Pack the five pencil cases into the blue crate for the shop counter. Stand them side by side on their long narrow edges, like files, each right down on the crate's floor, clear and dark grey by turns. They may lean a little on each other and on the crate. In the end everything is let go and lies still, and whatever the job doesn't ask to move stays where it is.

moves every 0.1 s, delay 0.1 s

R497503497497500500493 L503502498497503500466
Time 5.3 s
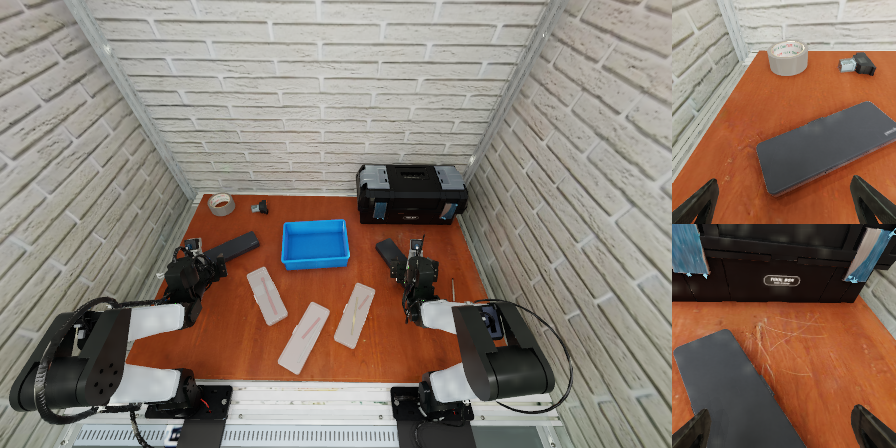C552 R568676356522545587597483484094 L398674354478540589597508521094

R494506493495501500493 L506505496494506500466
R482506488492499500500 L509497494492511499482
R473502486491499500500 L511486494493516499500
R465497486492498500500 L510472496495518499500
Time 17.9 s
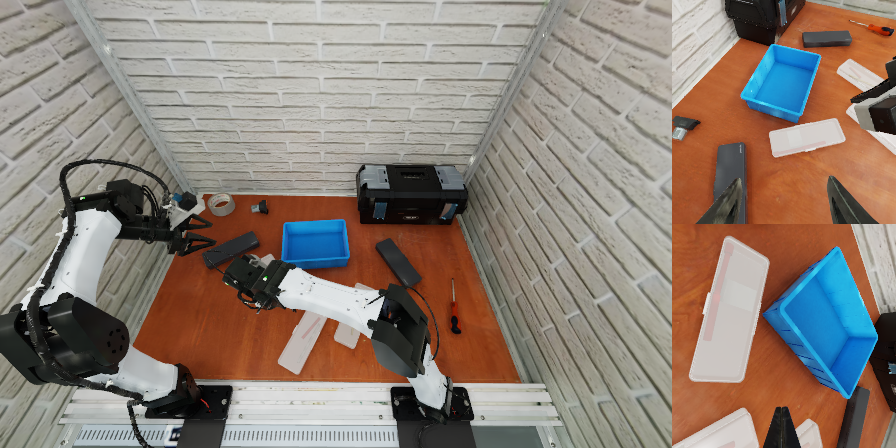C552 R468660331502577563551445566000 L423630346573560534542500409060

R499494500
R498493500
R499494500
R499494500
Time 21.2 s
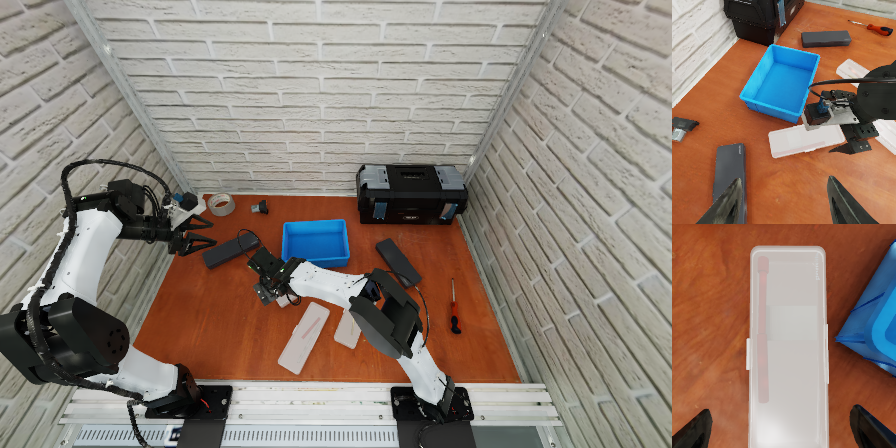C552 R457683336472588538579499561092 L424630346573560534542500409060

R501530499496501498500
R502530499496501498500
R503531498496501497500
R504532498496501497500
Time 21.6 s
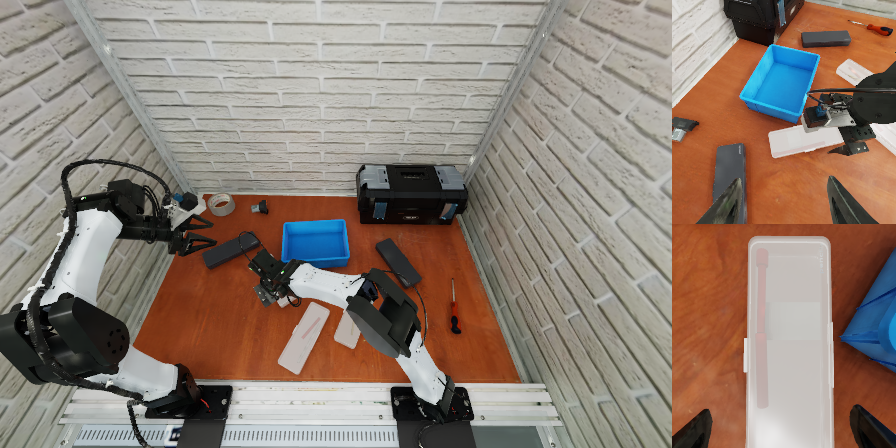C552 R457686336472588538579499561092 L424630346573560534542500409060

R504531497496501497500
R503528498496501497500
R503525499496501497500
R502524499496501497500
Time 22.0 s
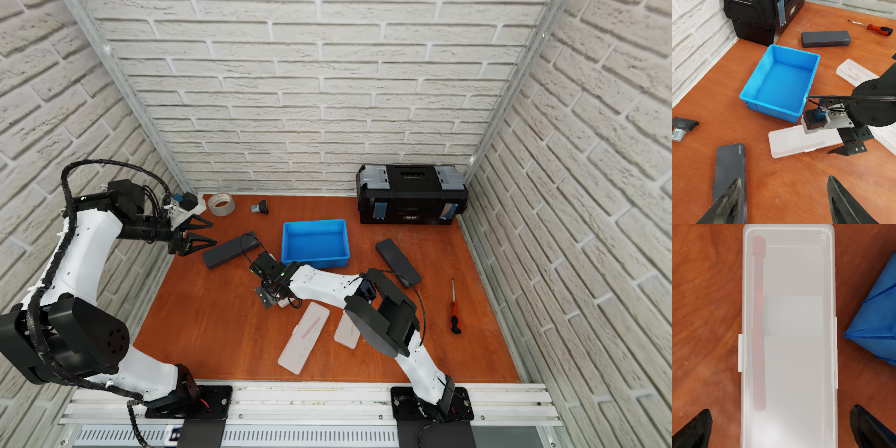C552 R457688336472589537579499561092 L424630346573560534542500409060

R502522499496501498500
R502522499497501498500
R502518499497501498500
R501510499
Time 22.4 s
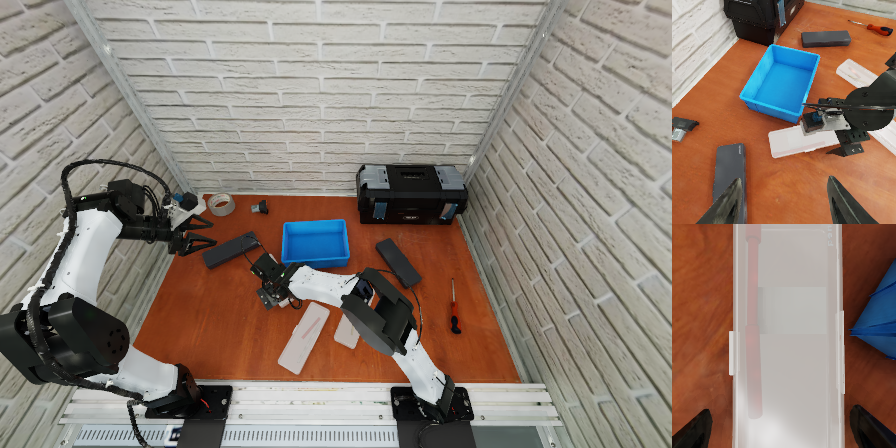C552 R458692336474590536579498561092 L424630346573560534542500409060

R500503499
hold
hold
hold
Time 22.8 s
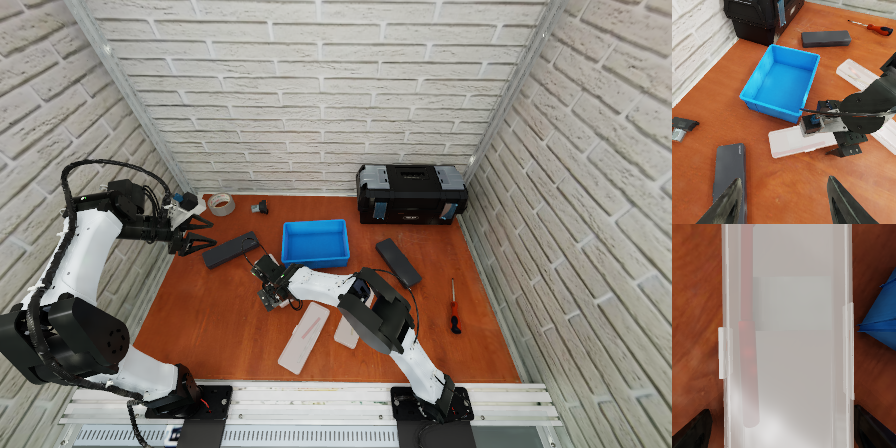C552 R458694335475590535579499561092 L424630346573560534542500409060

R500499501500500500460
R500499501500500500460
R499499501500500500460
R500499501500500500460
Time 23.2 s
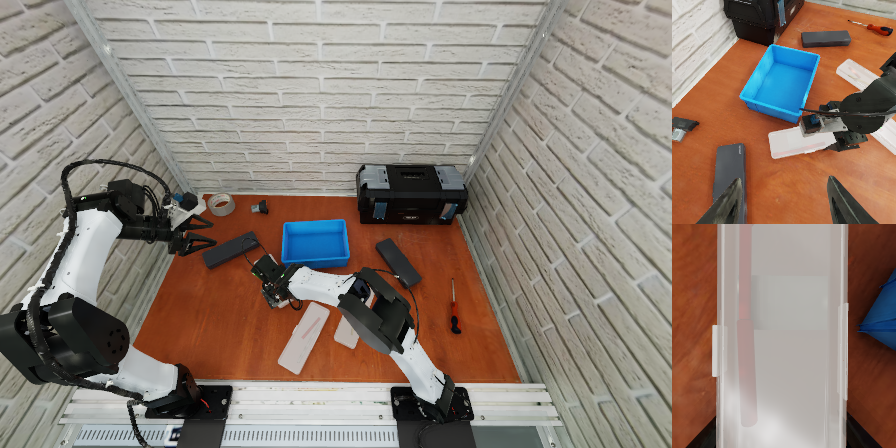C552 R458694336475590534579499561068 L424630346573560534542500409060

R500499500500500500460
R500499500500500500460
R501500500
R502500499
R506497496499500497490
R510495493497500494490
R512480492498499491490
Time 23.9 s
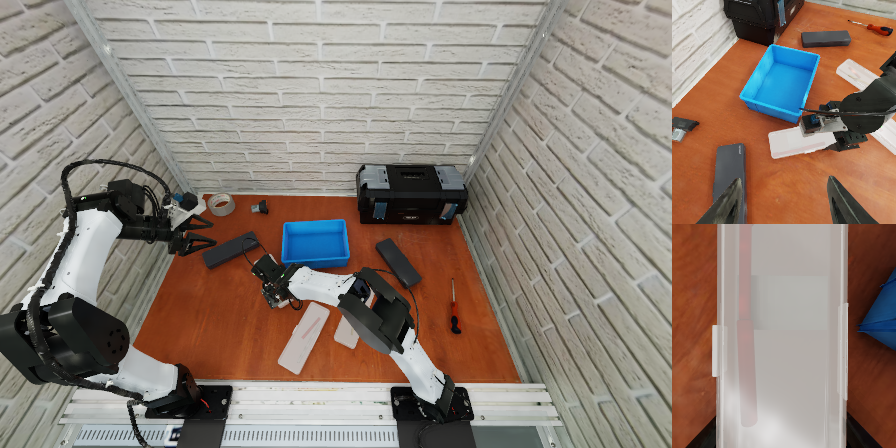C552 R458694335475591534579499561068 L424630346573560533542500409060

R514466491499498489490
R513468493500498490490
R511459497504497491490
R510451498507495491490
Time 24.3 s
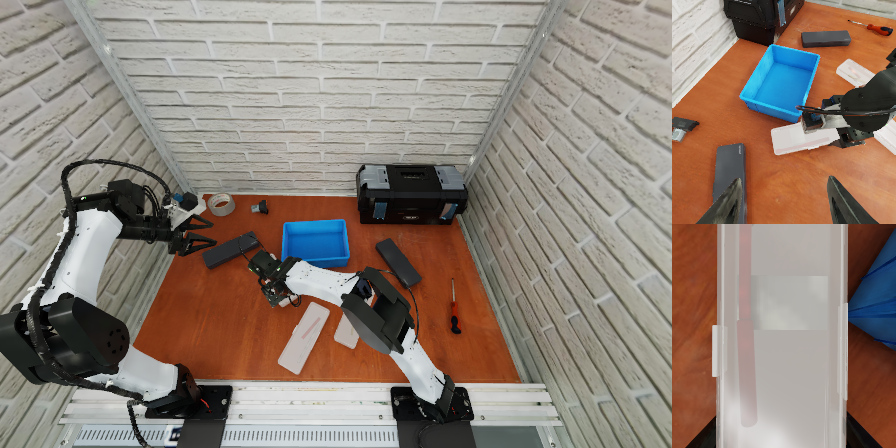C552 R461689334483594531579495561068 L424630346573560533542500409060

R508441500510493492490
R505449500509494495490
R506445503511493495490
R507441505514492494490
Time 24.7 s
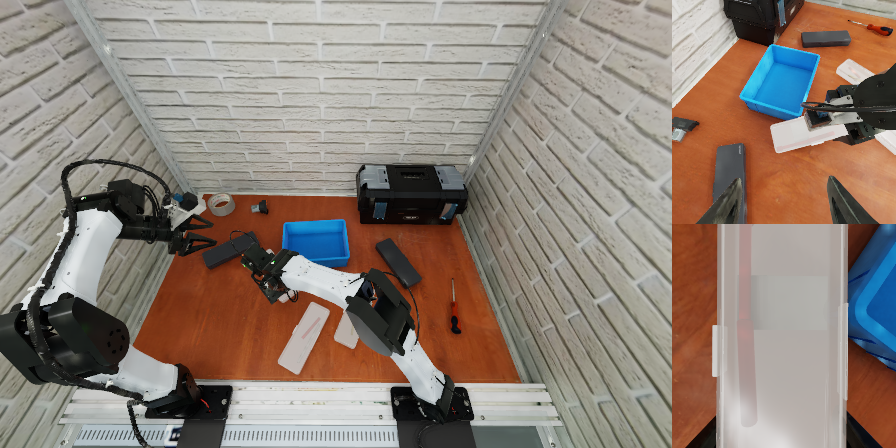C552 R462680334488593534576487564068 L424630346573560533542500409060

R507436508516491493490
R509430510520489492490
R512428512523488491490
R512442509518491493490
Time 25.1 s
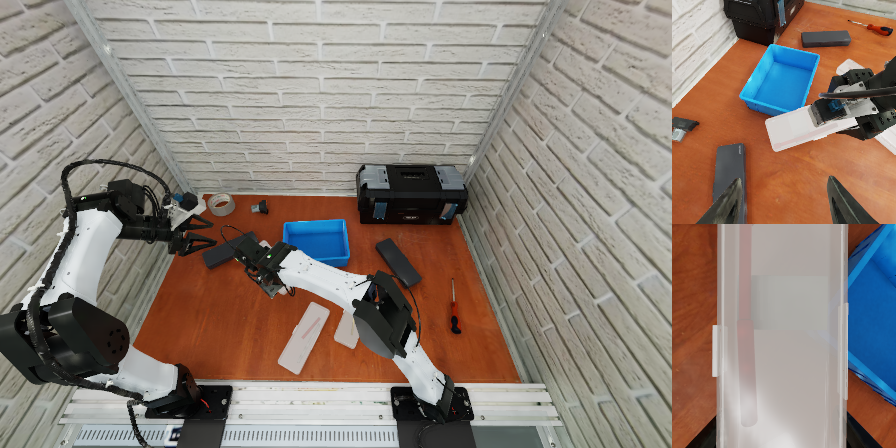C552 R462669337491590543568474568068 L424630346573560533542500409060

R512449509520491493490 L501500500
R512453510522490493490 L502500501
R515459509524489491490 L508500501500501500500
R517463509526488490490 L514499501500503500500
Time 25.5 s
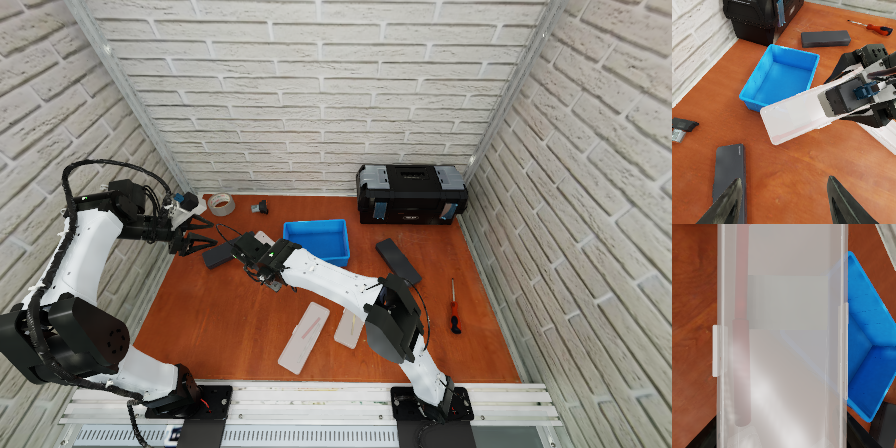C552 R465660339494583555558458570068 L424631346573560533541500409060

R517466510527488490490 L524499501499505500500
R516467511528488490490 L530499501499506500500
R514466512529489492490 L536499501499507500500
R513463512530489493490 L539499501499508501500
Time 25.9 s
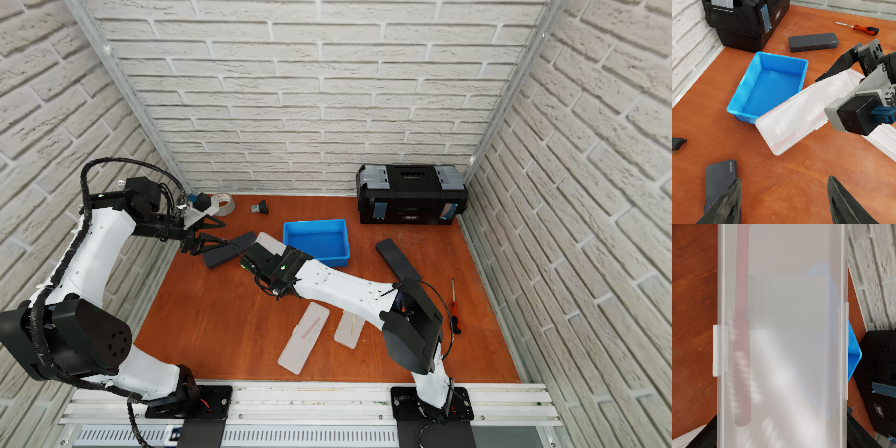C552 R472658340497573568541439567068 L433631346576559527533500406060

R513461511531489495490 L540499501499508501500
R512459510532489496490 L539500502499508501500
R512457510533489497490 L538499504499508501500
R512456510533489498490 L538497505500508502500
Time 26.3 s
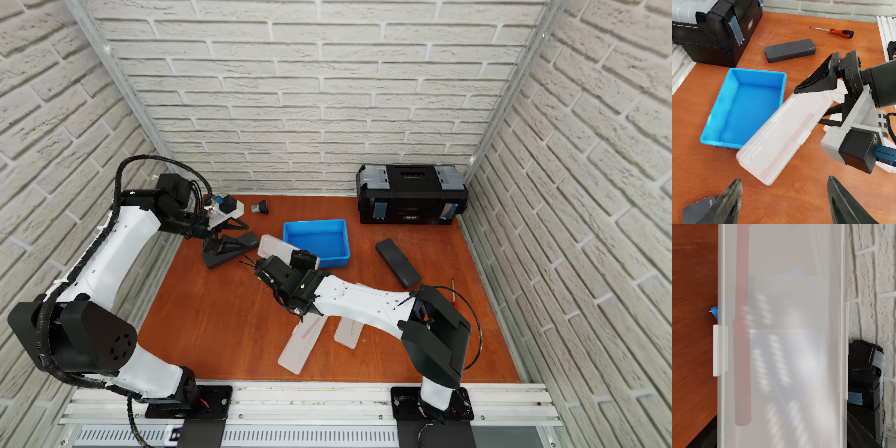C552 R478658341494557582524421557068 L448631344579559515520499402060

R513455509533489499490 L539496505500508502500
R515453508534490501490 L540496504501508502500
R517452507534490503490 L539497504500507501500
R518451507535490504490 L539497504500507501500
